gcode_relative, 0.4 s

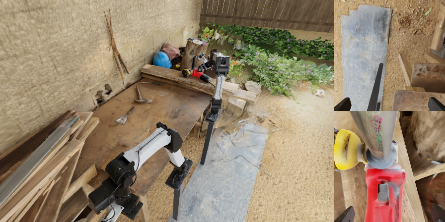R 281 -655 223, 69 -19 -70, -25 -97 2, 94. L 68 678 208, -1 13 -99, 100 10 0, 92. Camera -208 813 929, 40 -66 -63, -86 -51 0

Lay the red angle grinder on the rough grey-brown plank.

T1 G91 G1 X-27.1 Y35.6 Z51.4 A-0.1 B0.0 C0.0 S94.6
T2 G91 G1 X0.0 Y0.0 Z0.0 A0.0 B0.0 C0.0 S92.5
